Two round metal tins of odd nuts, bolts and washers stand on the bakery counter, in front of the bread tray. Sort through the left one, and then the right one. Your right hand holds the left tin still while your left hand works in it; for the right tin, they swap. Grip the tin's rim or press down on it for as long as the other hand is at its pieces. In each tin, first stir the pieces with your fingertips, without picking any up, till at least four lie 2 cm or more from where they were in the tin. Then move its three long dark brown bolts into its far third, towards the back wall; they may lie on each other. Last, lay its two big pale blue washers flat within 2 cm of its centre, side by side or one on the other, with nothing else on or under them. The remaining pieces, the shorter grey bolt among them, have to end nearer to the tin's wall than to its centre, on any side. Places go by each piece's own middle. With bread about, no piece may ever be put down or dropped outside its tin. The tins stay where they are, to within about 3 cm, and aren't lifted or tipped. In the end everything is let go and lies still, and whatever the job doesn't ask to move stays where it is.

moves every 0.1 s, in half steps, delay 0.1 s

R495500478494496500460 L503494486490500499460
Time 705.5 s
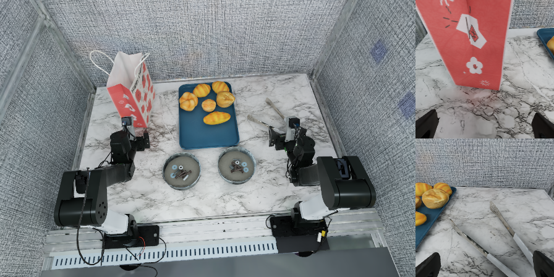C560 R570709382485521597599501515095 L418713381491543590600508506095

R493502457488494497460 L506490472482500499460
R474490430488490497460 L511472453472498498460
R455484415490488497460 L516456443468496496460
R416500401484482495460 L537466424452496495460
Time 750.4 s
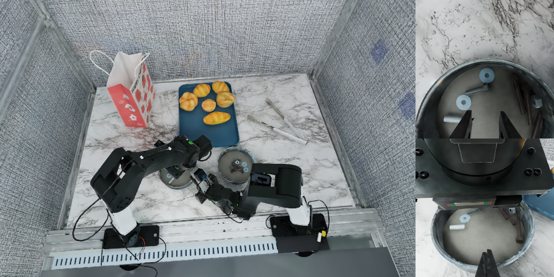C560 R478726333428529563566503575000 L459725347459587527559503581029

R516530495497500486500 L514496495499500490500
R516530495497500486500 L510500495498500494500
R516530495497500488500 L506504496
R516530495497500488500 L502504496
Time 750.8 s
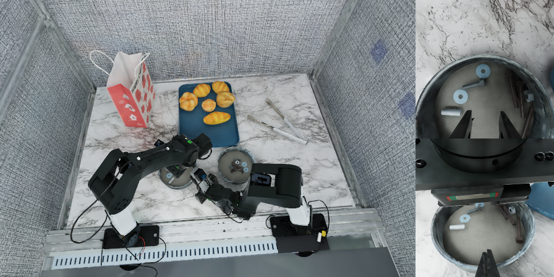C560 R478726333428529563566503575000 L460724347462589527558500582029

R516530495497500488500
R516530495497500486500
R516530495497500488500
R516530495497500488500 L498508504494518502471
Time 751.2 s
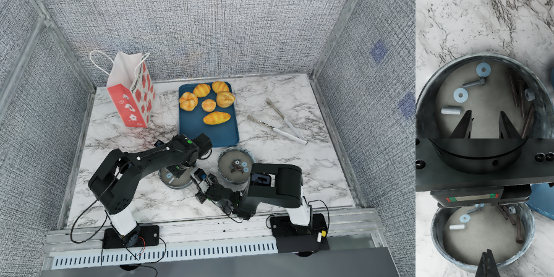C560 R478726333428529563566503575000 L460724346463589526558500582029

R516530495497500486500 L496512508488534501471
R516530495497500486500 L491514509480556501489
R516530495497500488500 L491510513476570499500
R516530495497500486500 L489508515470592498500
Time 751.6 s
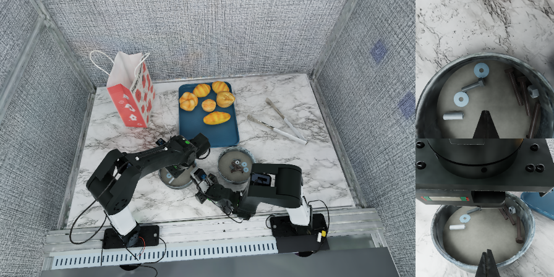C560 R478726333428529563566503575000 L459726347466591525569506572000

R516530495497500488500 L489510515466608498500
R516530495497500488500 L485516511460620502500
R516530495497500488500 L483522511456628503500
R516530495497500486500 L485522509454632503500
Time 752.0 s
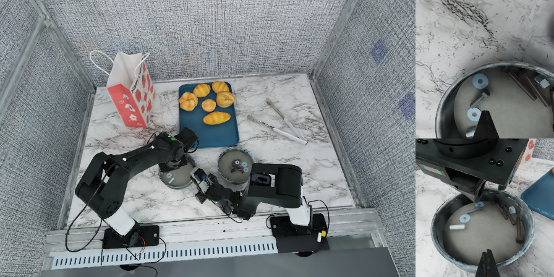C560 R478726333428529563566503575000 L455728349479596519596516525000

R516530495497500486500 L485524509452634501500
R516530495497500488500 L489530509454634501500
R516530495497500486500 L491534513456634499500
R516530495497500486500 L497536512472592498500
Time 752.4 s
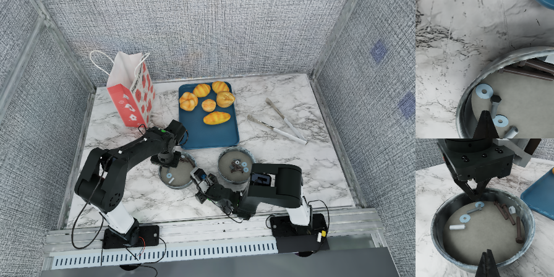C560 R478726333428529563566503575000 L452730350486599508594516470000

R516530495497500486500 L499536512488548497500
R516530495497500488500 L507524510498522496500
R516530495497500488500 L511516509502510496500
R516530495497500486500 L508514504502506496500
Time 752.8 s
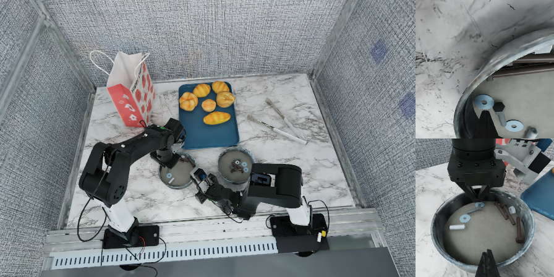C560 R478726333428529563566503575000 L452733351488599505583513445000

R516530495497500486500 L506514502
R516530495497500488500 L504514500
R516530495497500488500 L504512502
R516530495497500486500 L504512502
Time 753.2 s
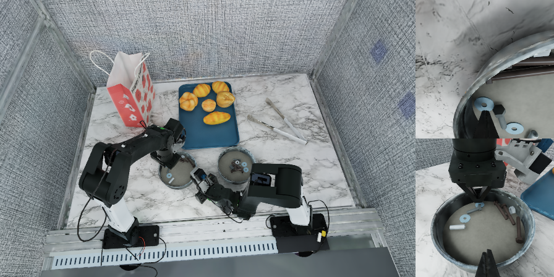C560 R478726333428529563566503575000 L452733351488599505582513445000

R516530495497500486500 L504510502
R516530495497500486500 L504510500
R516530495497500488500 L502508500
R516530495497500486500 L500506500
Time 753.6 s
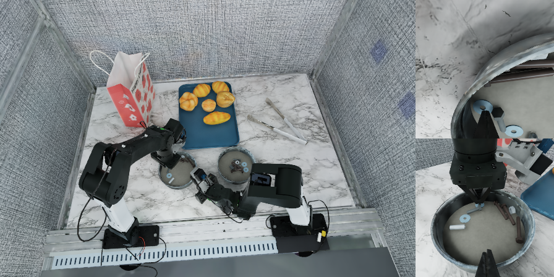C560 R478726333428529563566503575000 L452734352489599506582512444000

R516530495497500488500 L500506498
R516530495497500486500
R516530495497500486500
R516530495497500488500
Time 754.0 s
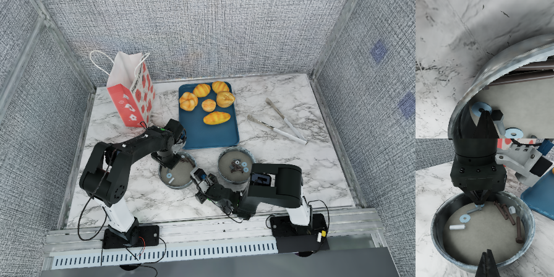C560 R478726333428529563566503575000 L452735352490599506582512444000

R516530495497500486500
R516530495497500488500
R516530495497500488500 L500504504
R516530495497500488500 L500506508
R516530495497500486500 L500510508
R516530495497500486500 L502508508
R516530495497500486500 L503506510
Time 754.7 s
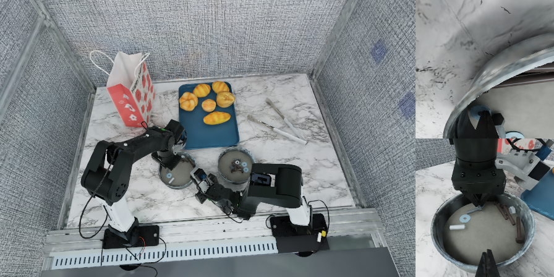C560 R478726333428529563566503575000 L452736351489599504582512444000

R516530495497500486500 L505506512
R516530495497500488500 L513504517
R516530495497500486500 L521502521
R516530495497500486500 L532500528
R516530495497500488500 L542498533
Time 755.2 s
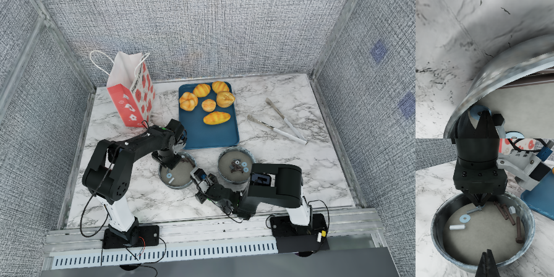C560 R478726333428529563566503575000 L452736352488599503582511443000

R516530495497500486500 L549496521502498494500
R516530495497500488500 L548496503500498492500
R516530495497500488500 L539494486497496490500
R516530495497500488500 L534494476495496488500
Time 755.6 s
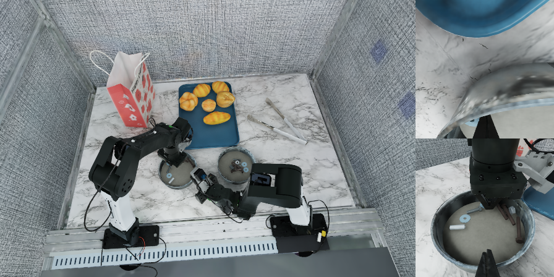C560 R478726333428529563566503575000 L459736353490599503581510442000

R516530495497500486500 L526494472495496488500
R516530495497500486500 L522494467495496488500
R516530495497500486500 L520492463495496488500
R516530495497500486500 L525490459493498486500
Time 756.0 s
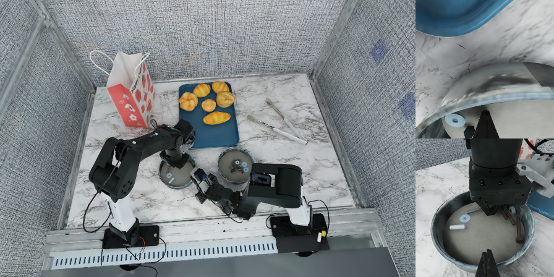C560 R478726333428529563566503575000 L461736351494600502582507443000

R516530495497500486500 L525490459493498488500
R516530495497500488500 L522488463495498492500
R516530495497500488500 L520488469496498494500
R516530495497500488500 L516488473
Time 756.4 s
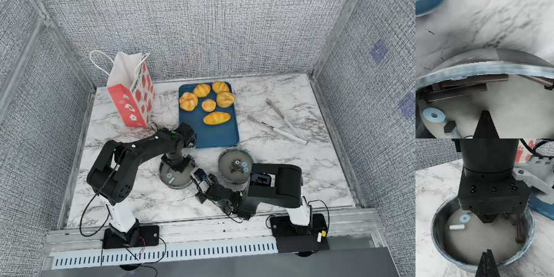C560 R478726333428529563566503575000 L465736346498600500582502443000

R516530495497500486500 L514488475
R516530495497500486500 L512488475
R516530497497500486500 L514488475
R516530497497500486500 L509488481
